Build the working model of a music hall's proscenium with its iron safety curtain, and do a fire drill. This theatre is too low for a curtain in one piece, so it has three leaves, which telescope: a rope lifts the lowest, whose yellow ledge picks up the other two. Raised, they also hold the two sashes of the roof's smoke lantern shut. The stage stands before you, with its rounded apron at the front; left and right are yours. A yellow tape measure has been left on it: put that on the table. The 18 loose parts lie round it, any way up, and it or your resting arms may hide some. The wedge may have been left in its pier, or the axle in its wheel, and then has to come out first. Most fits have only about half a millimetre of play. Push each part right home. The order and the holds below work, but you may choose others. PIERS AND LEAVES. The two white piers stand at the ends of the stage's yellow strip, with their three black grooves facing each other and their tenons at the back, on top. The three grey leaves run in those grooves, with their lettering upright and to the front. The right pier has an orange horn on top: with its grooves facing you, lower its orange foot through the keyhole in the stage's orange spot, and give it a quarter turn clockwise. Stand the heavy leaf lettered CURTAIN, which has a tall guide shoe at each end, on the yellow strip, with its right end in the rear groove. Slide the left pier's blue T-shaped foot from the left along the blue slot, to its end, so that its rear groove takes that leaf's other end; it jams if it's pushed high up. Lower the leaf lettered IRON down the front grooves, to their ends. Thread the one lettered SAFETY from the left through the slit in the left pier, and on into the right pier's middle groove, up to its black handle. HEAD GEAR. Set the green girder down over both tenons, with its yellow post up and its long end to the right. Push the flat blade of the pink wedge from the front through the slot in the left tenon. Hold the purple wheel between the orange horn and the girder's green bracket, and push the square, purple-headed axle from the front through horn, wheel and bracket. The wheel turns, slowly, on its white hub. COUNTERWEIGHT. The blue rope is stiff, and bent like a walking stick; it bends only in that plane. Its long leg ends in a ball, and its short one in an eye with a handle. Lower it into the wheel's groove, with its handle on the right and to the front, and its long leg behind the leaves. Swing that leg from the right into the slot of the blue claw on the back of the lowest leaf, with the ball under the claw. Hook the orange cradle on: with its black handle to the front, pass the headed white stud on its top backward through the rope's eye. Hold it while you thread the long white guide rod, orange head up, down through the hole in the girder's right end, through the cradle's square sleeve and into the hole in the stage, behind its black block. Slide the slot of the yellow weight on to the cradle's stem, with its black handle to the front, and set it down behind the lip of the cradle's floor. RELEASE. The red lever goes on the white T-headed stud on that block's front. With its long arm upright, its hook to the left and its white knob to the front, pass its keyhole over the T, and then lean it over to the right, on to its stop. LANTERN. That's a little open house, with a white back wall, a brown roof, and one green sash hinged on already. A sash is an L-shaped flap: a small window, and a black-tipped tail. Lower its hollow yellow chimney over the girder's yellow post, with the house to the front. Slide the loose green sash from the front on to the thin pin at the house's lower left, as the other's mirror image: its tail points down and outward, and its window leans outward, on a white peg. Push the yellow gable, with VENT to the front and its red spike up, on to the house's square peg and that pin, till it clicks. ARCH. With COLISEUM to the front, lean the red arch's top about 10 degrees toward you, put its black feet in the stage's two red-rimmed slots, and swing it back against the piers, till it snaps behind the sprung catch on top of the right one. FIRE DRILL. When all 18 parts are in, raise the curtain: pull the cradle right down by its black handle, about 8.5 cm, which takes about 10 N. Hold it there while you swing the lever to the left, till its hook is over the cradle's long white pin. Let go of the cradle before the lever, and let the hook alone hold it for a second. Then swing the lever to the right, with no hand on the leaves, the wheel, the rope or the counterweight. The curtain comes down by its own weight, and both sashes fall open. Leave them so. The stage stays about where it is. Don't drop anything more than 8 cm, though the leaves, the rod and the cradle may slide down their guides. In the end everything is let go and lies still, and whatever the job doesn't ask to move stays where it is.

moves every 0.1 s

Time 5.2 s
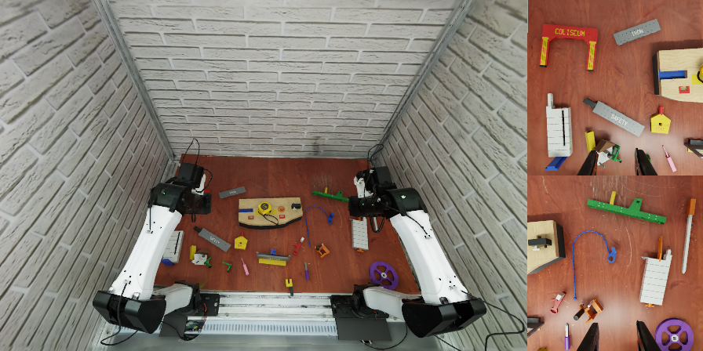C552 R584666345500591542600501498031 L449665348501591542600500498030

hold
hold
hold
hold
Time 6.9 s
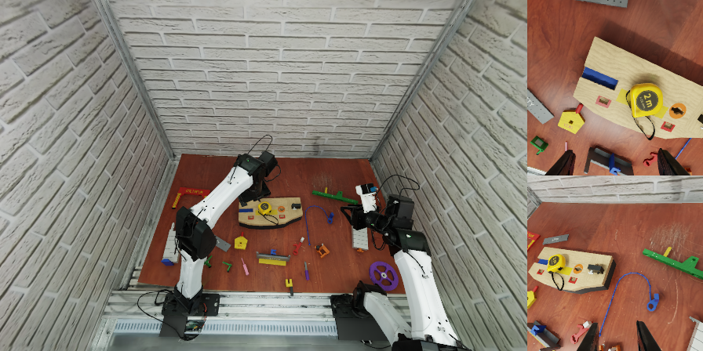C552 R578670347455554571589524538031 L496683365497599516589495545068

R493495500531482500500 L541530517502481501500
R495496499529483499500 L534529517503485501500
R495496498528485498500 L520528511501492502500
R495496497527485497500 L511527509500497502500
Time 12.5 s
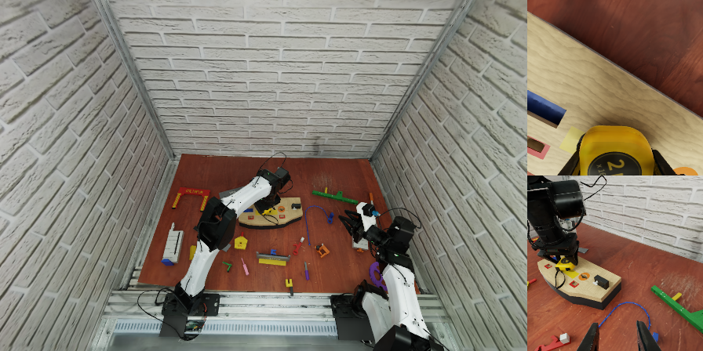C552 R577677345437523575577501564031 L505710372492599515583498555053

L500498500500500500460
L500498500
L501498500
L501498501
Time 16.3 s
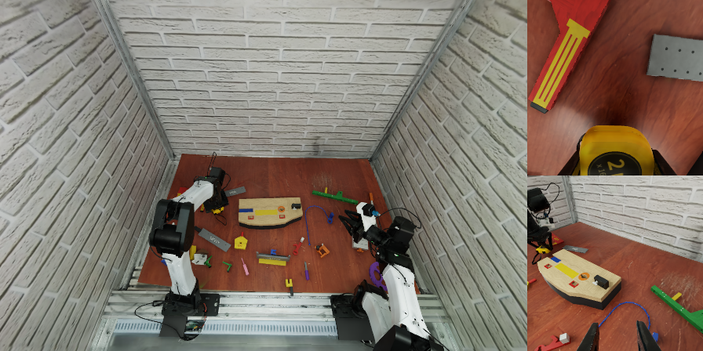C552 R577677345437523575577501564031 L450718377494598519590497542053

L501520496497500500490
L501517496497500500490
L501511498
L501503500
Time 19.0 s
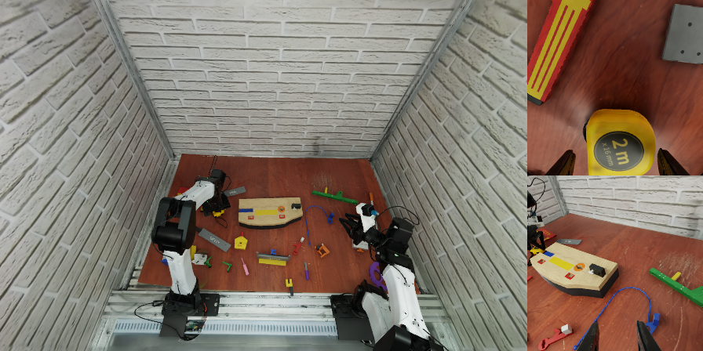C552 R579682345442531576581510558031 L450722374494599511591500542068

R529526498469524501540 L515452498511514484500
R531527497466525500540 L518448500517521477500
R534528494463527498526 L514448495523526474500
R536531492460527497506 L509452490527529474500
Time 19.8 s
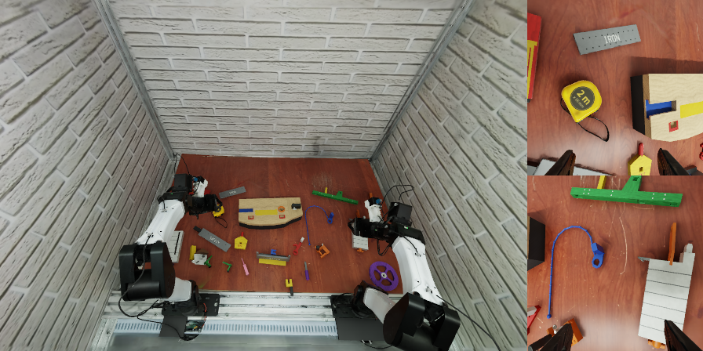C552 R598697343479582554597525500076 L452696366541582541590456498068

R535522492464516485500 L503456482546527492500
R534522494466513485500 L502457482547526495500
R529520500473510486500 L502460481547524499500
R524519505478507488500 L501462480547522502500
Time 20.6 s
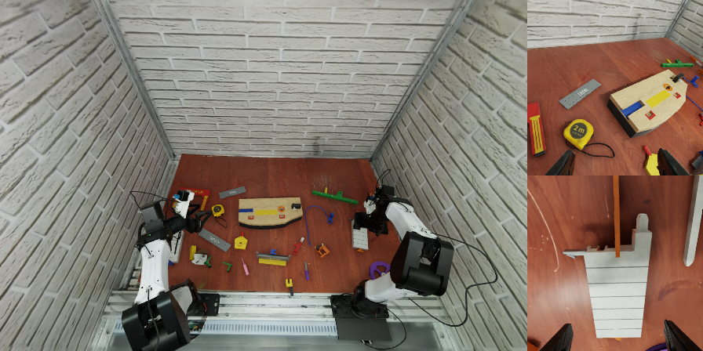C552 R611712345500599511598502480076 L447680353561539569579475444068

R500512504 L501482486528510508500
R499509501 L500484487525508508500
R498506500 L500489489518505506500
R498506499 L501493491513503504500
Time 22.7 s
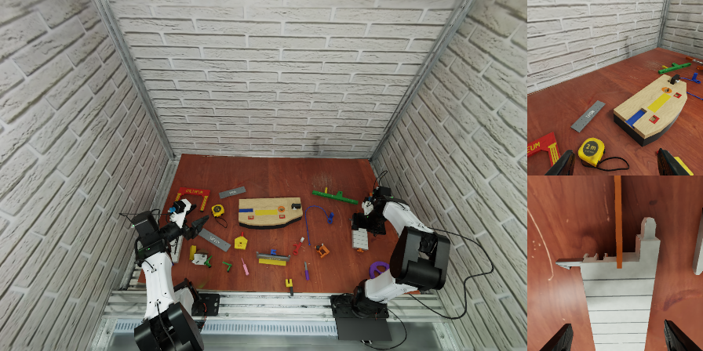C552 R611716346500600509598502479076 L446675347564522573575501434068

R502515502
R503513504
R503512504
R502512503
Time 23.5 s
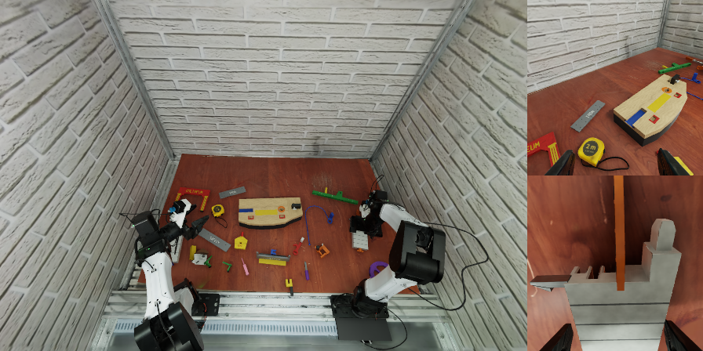C552 R611723346500600508598502479076 L446675347564522573575501434068

R500508503
R500506503
R501504502
R501502501
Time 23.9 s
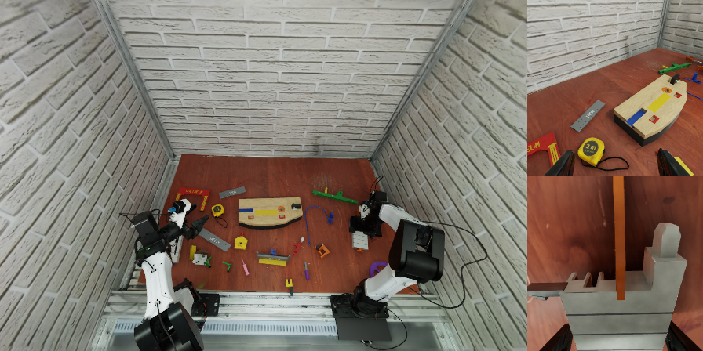C552 R611725347500600509598502479076 L446675347564522573575501434068

R501502501
R501502500
R501502500
R501502500
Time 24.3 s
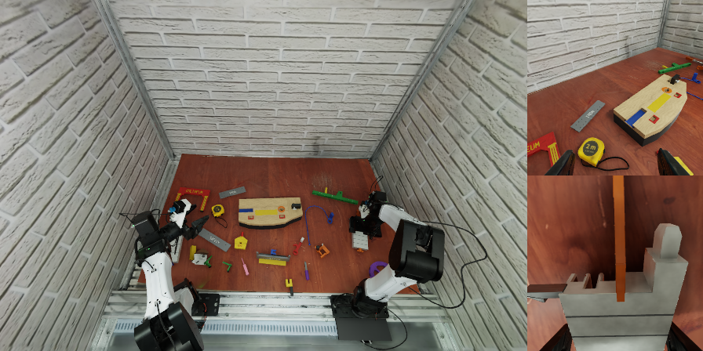C552 R611725347500600509598502479076 L446675347564522573575501434068

hold
hold
hold
hold
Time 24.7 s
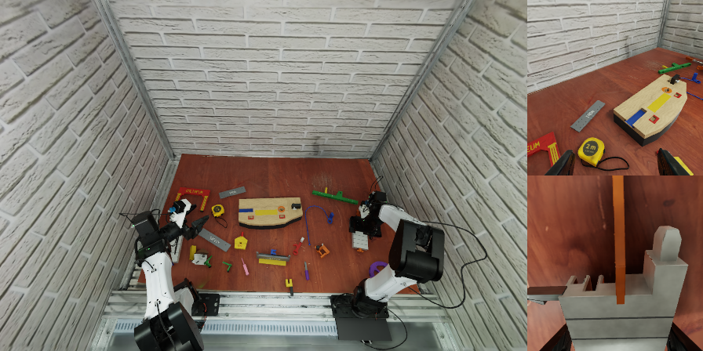C552 R611725347500600510598502479076 L446675347564522573575501434068

hold
hold
R500500500500500500460
R500500500500500500460
R500500500500500500460
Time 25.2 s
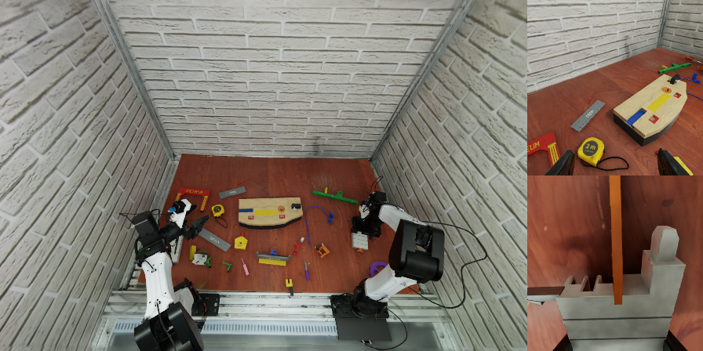C552 R611725347501600510598501479060 L446675347564522573575500434068

R500500500500500500460
R500500500500500500460
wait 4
R497490492497499501490 L511488506504506497500
R493479485493499503490 L523477511507513493500
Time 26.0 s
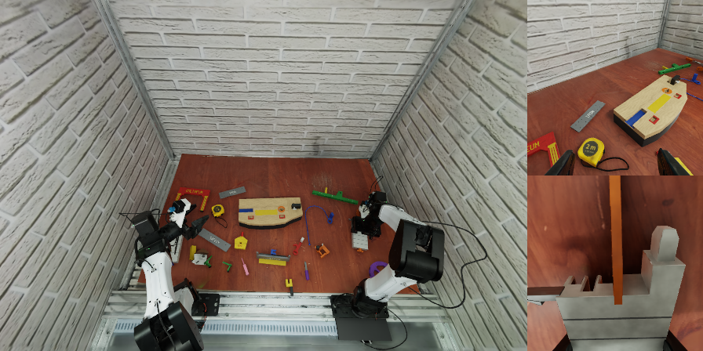C552 R611725347501600510598501479060 L446675347564522573575500434068

R487468491497496506490 L543468516508524490512
R481458497502493509490 L558463517509533487512
R470448509511488512490 L567461517508536487507
R460441518518483515490 L568455518510536488500
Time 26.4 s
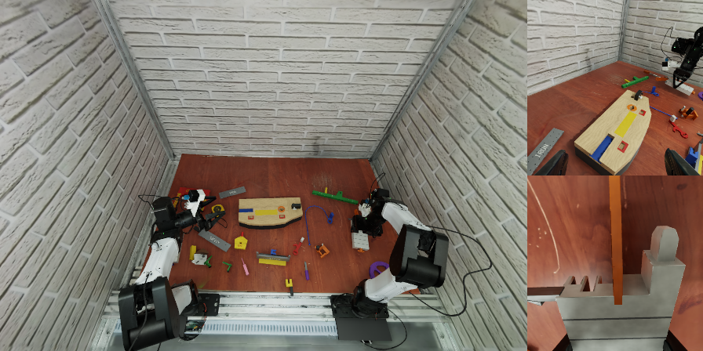C552 R607717345493599508599509485060 L465672353587511548549487414080

R449438522523478518490 L569450517513534490500
R443437522525476519490 L569450516515532491500
R441438520526474520490 L568457514515529491500
R440437520528473520490 L568461513514526490500
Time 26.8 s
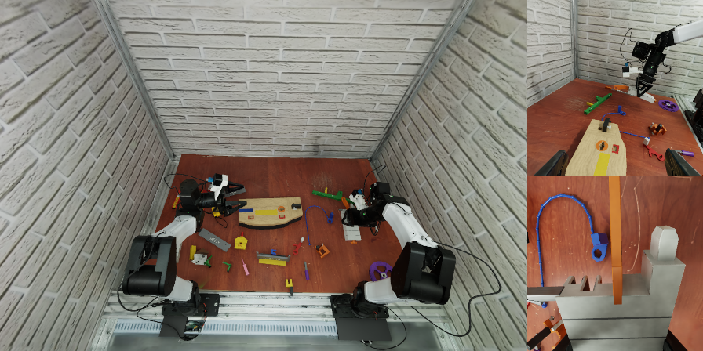C552 R592703350474593524596525510060 L489664360599500515515489402080

R440436519528472520490 L566468513513522490500
R439435519529471520490 L564472513513518490500
R438432519531470520490 L555479512511512492500
R438430518532469520490 L547486513508507494500
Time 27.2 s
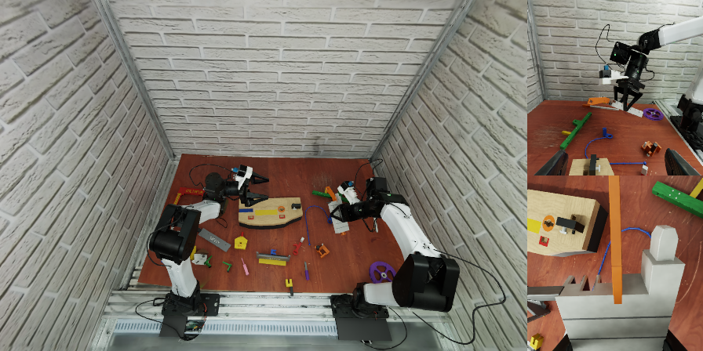C552 R578692353455583531587534536060 L507661363600493494494495400080

R437427516533468521490 L538489509505503496500
R437424515534467522490 L535491506503501497500
R436423512536466522490 L529491502503500498500
R435423510536465523490 L525490502503499498500
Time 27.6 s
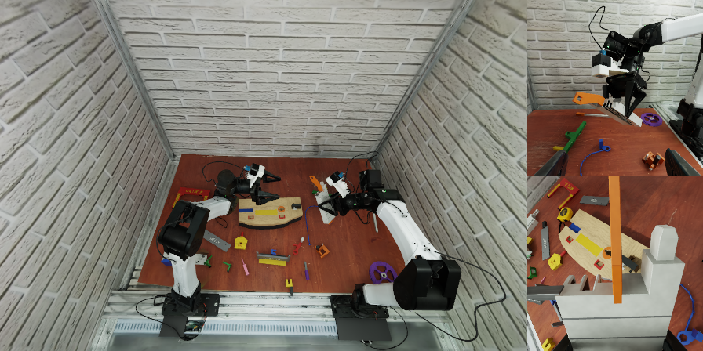C552 R559676358430564533563533570060 L519659363599491488488498401080

R435425508535464523490 L517493503502498498500
R436426508535464523490 L510494506502497498500
R441430506533466522490 L506494507502497498500
R445433503532468521490 L505494506502498498500
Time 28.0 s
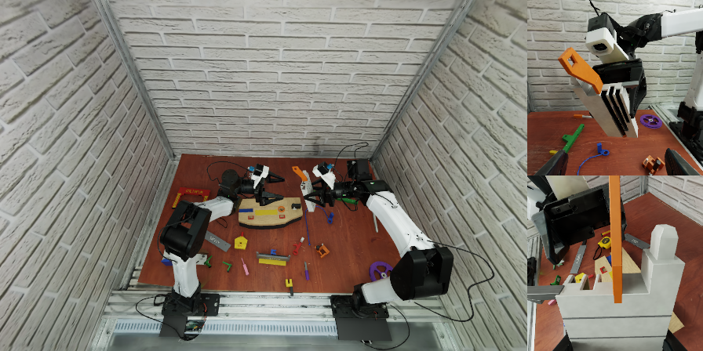C552 R542663361413544521533520592060 L522659362599491487487497401080

R456443502526475517490 L505494506502498498500
R464452501521480513490 L505494506503498498500
R475462499515486510490 L503495505502498499500
R482467498512489509490 L502497503
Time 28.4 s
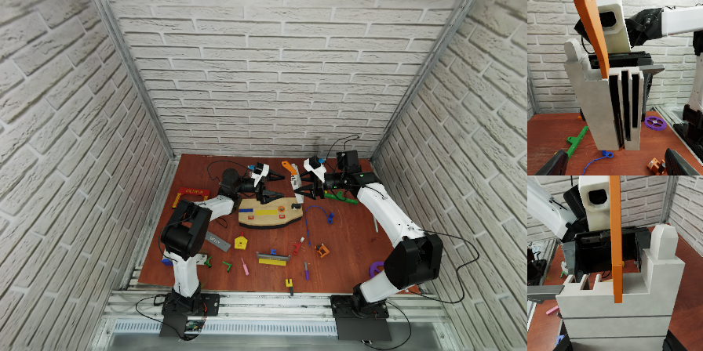C552 R532656364407535512517509598060 L522658364599490489489499401080

R489472496510492508490 L501499501
R492473496509493507490
R493473496508494507490
R493474496508494506490
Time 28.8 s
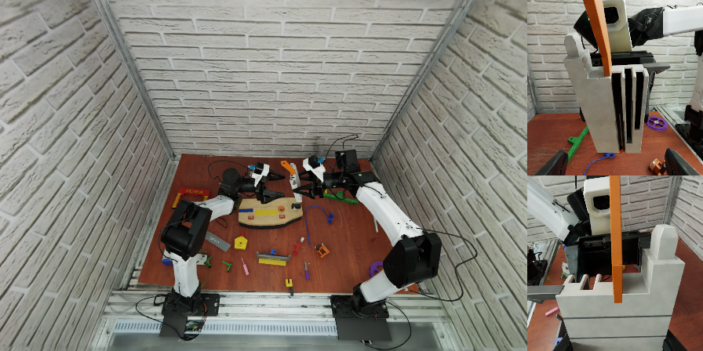C552 R531656364406533512515508599060 L522658364599490490490499401080

R494475496508494506490
R494475496507494506490
R495479495506495506490
R496486496504497504490
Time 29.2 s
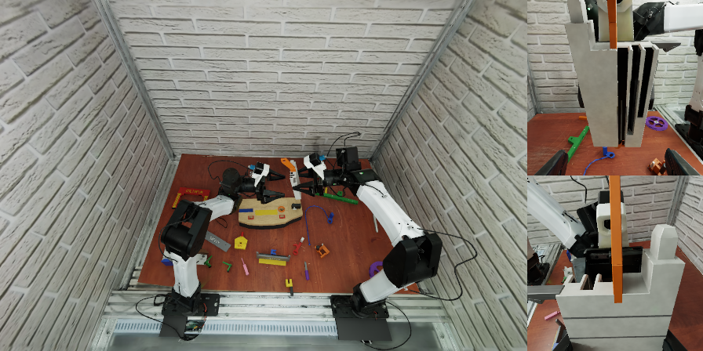C552 R530651364405529510511503599060 L522658364599490490490499401080

R498494497502498502490
R500497498
R501498499
hold
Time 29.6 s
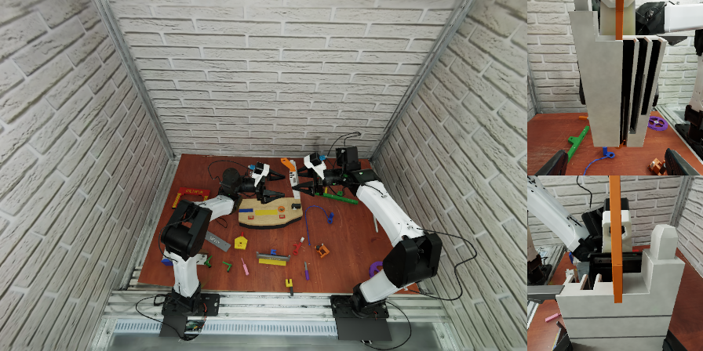C552 R529650363404527508509502600060 L522658364599490490490499401080

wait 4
L508498498
L514498497500500502500
L515498497
L514498499
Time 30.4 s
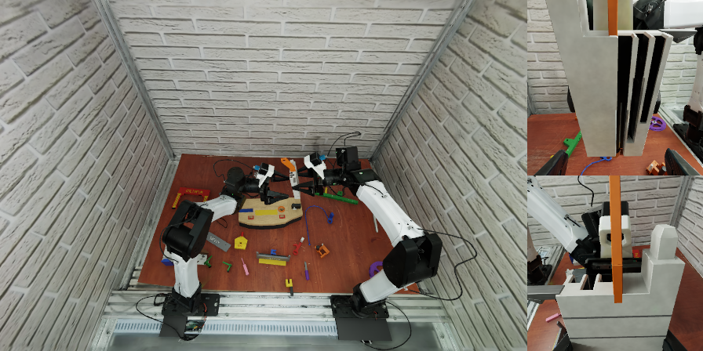C552 R529649363404527508509502600060 L527658363599491488488499401080

L510497501
L508495501
L508495501
L508495501
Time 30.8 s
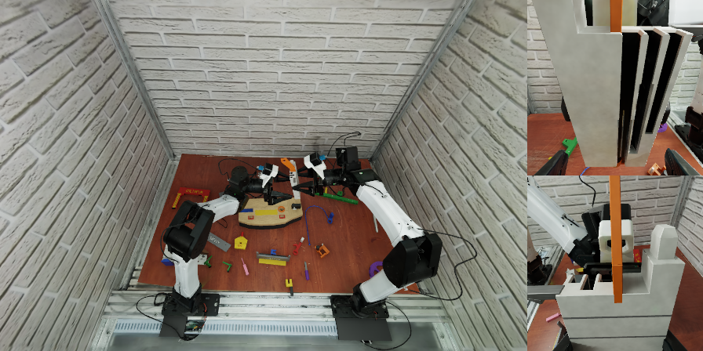C552 R529650363404527508509502600060 L529658363599492489488498401080

L508495501
L507496501
L506498501
L503499502
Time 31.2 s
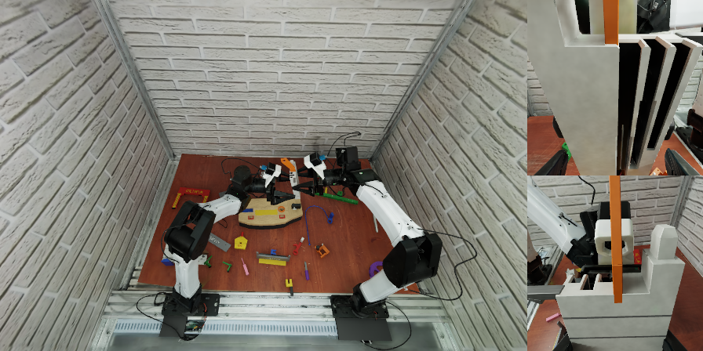C552 R529650363404527508509502600060 L532657362599492489489499401080

L501499502
L500500503
L500500502
L500500502
hold
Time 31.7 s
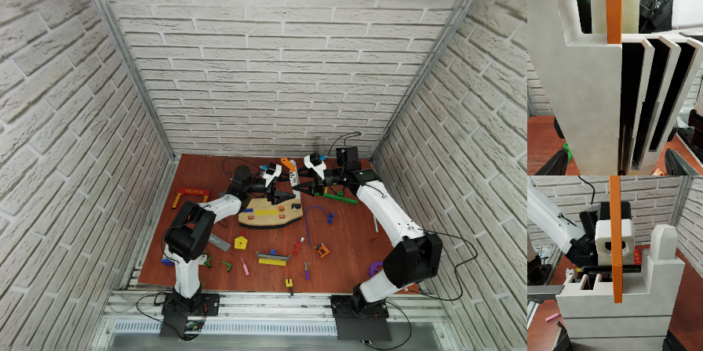C552 R529649363404528508509502600060 L532657363599492489489499401080

hold
hold
hold
L500500500500500500460
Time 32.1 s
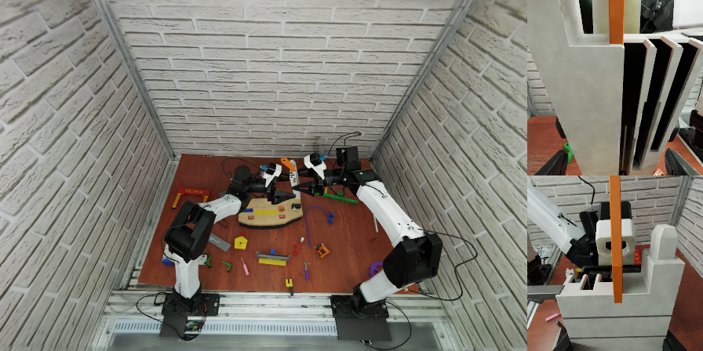C552 R529649363404528508509502600060 L532657363599492490490499401071

L500500500500500500460
L500500500500500500460
L500500500500500500460
L500500500500500500460
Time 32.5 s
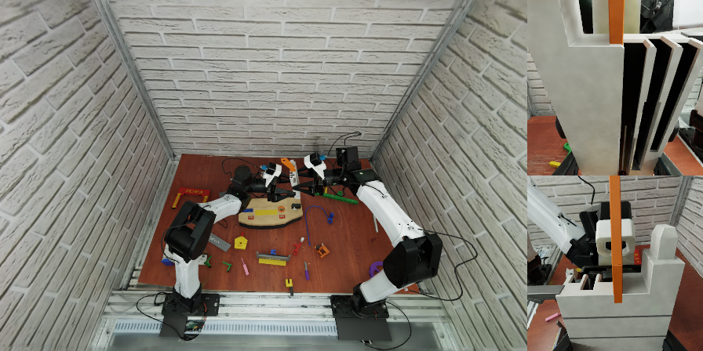C552 R529649363404528508509502600060 L532657363599492490490499401060

L500500500500500500460
hold
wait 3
R500500500500500500514
R500500500500500500510
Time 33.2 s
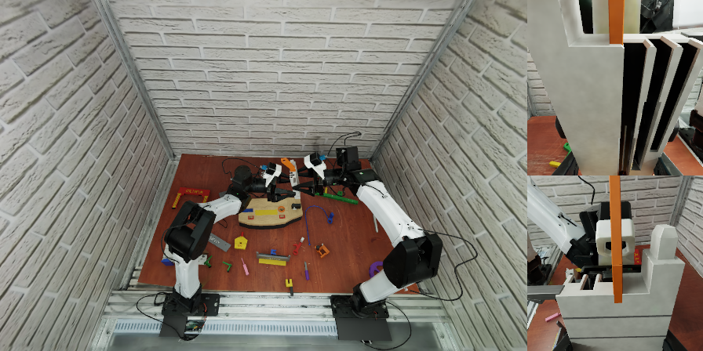C552 R529649363404528508509502600065 L532657363599492490490499401060

R500500500500500500509
R500502500
R500505500
R500506500 L500498500
R500506500 L500498500
R500505500 L500498500
R499505500 L500498500
R500505500 L500498500
R500505501 L500498500
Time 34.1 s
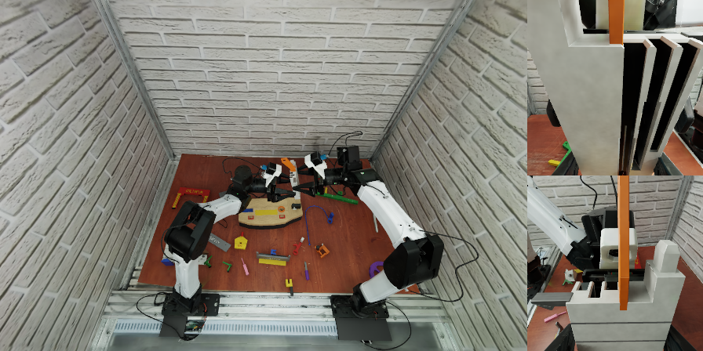C552 R529648363404527509509500600070 L532657363599492490490498401060

R500505501
R500505500
R500505500
R500504501
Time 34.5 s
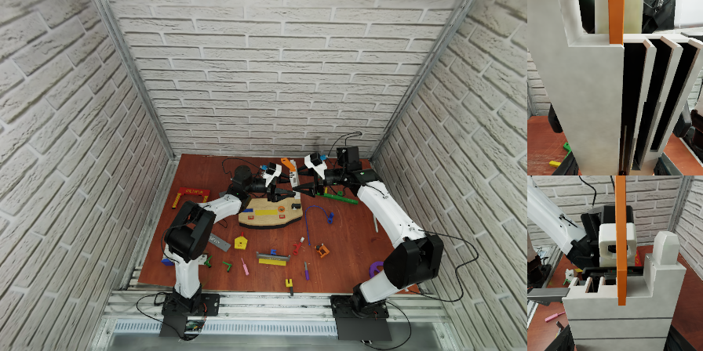C552 R529649363404527509509501600070 L532657363599492490490499401060

R500502501
hold
hold
hold
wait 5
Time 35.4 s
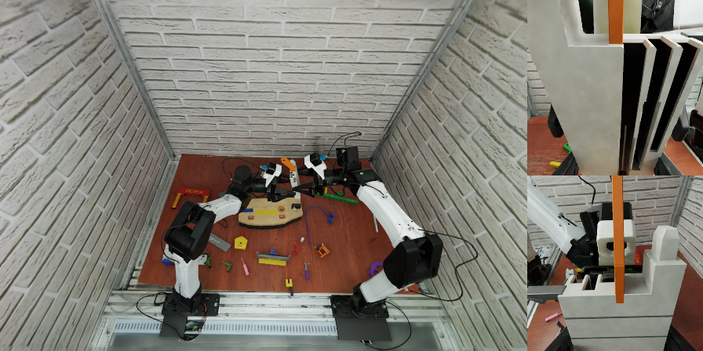C552 R529649363404528508509502600070 L532657363599492490490499401060

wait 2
R511500493498498500500
R522499487497496499500
R531495491499500500500
R534490497501503500500
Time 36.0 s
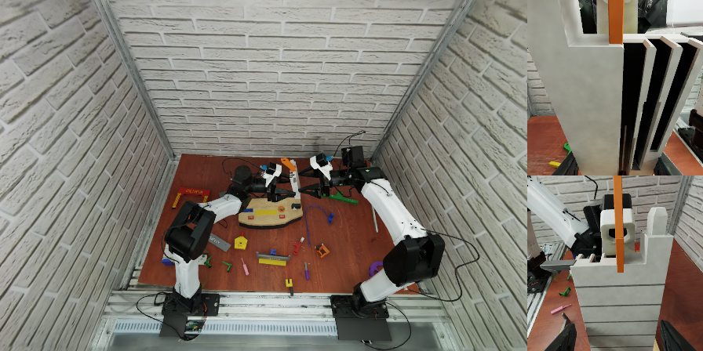C552 R536650362405529508510504599070 L532657363599492490490499401060

R537496499502510500500 L492503503507496498490
R541499499504516500500 L483506507513491497490
R549508492505524501500 L478514511515484498490
R555512488507530501500 L473523514513477499490
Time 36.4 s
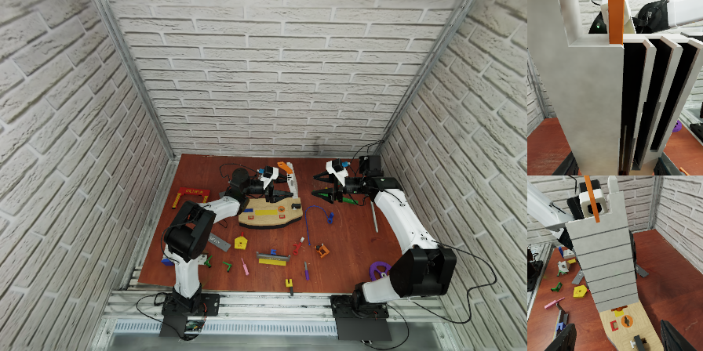C552 R550655360407529524527506596070 L529661365600491497497507400060

R557518485508534501500 L470526514510468503490
R557520486510536501500 L468523512510460505490
R553524485510535501500 L466521510505454508490
R550525484510533502500 L466524511499450510490
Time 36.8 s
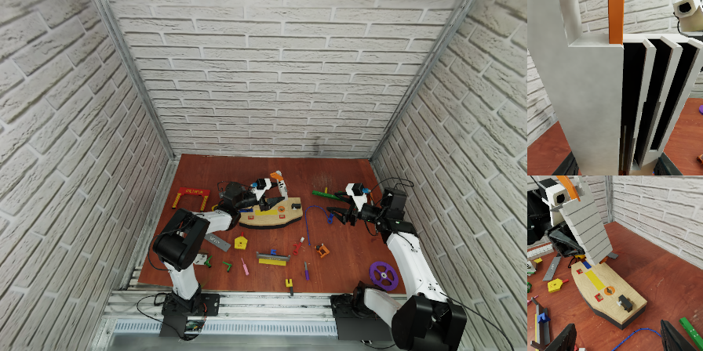C552 R567667351421526555558503581070 L520672367594498533533512406060

R540523485508527501500 L470529509490451510490
R531522486506522500500 L472533508484452509490
R520514491505515500500 L473530509482452506490
R515510495504511499500 L474527509482452504490
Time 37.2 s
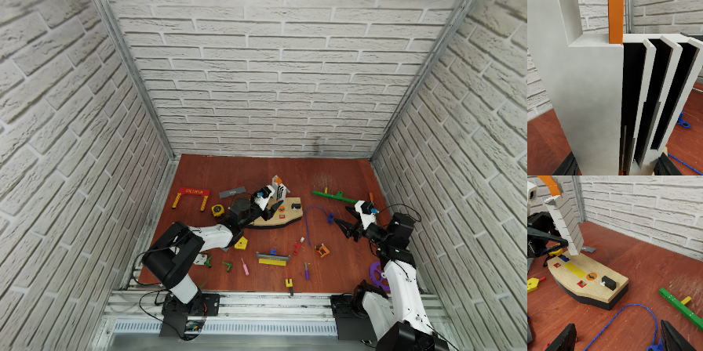C552 R575676345433524570573502569070 L518680368575512565564507424060

R510502500503507499500 L477522507484453501490
R507498502503505499500 L479517505487454500490
R505496503503504499500 L484507506492456498490
R505496503503504499500 L490502509496459497490
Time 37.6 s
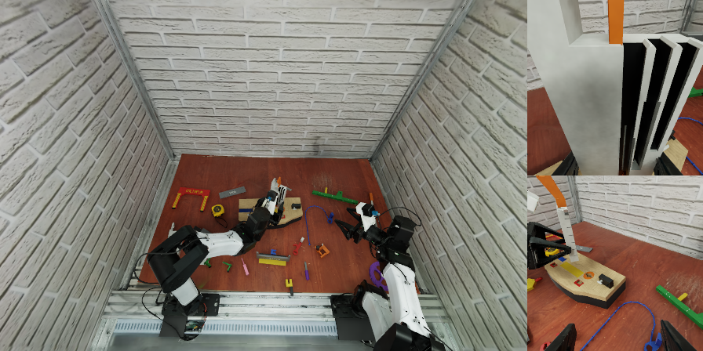C552 R576677344435523572575502567070 L517686367544525586589502454060

R505497502503504498500 L493506508499463497490
R505497502502504498500 L494510506500466498490
R504497502502503499500 L494511504502469498490
R503498502 L496509503503472498490
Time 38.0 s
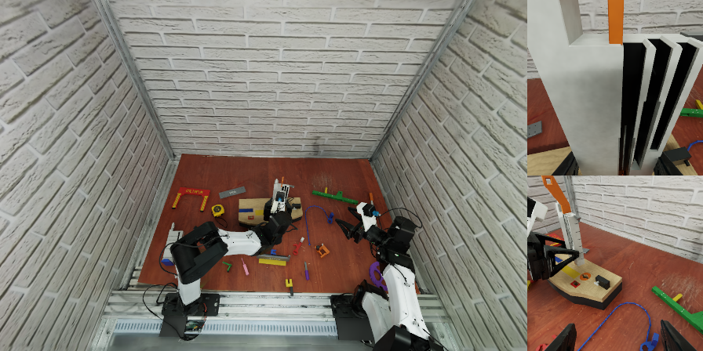C552 R577677345437522574576500565070 L521689369517525595598502482060

R502500501 L498507503504476497490
L500508502505479497490
L502513502504486498490
L504518501502492500490
